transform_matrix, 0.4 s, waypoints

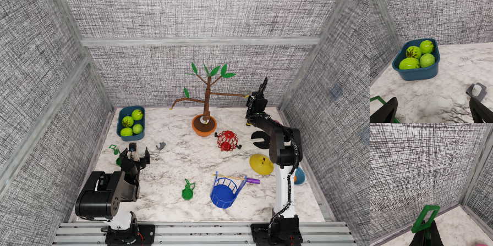R 667 -363 174, 86 -46 -21, -46 -89 2, 7. L 354 320 109, 98 10 -19, 8 -99 -9, 93. Camera -123 70 887, 64 0 -77, 0 -100 -1
right matrix: 0.192 -0.465 0.864 0.667 -0.076 -0.885 -0.459 -0.363 0.978 0.022 -0.205 0.174; gripper: 0.007
left matrix: 0.195 0.081 0.977 0.354 -0.077 -0.992 0.097 0.320 0.978 -0.094 -0.187 0.109; gripper: 0.093

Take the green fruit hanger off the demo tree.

right matrix: 0.182 -0.478 0.859 0.669 -0.078 -0.878 -0.472 -0.363 0.980 0.019 -0.197 0.150; gripper: 0.000
left matrix: 0.194 0.081 0.978 0.354 -0.077 -0.992 0.097 0.320 0.978 -0.094 -0.186 0.109
